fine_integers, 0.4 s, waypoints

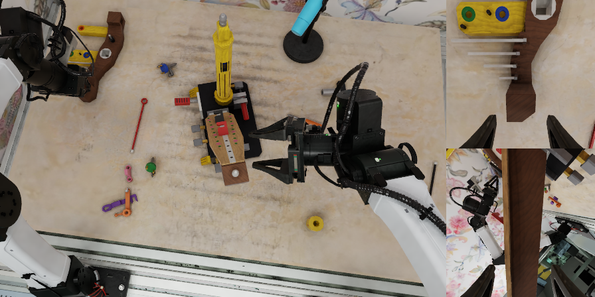R 308 -40 207, -4 95 -32, -74 -24 -62, 59. L 444 405 82, 25 0 -97, 4 -100 1, 54. Camera 159 1 764, 25 4 -97, 13 -99 -1
30839,-4035,20684,-17849,7676,6030,5948,44397,40493,8195,31108,623,3961,5377

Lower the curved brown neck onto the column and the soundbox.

30837,-4035,20686,-17846,7681,6053,6014,45382,40480,4798,31094,625,4019,5442
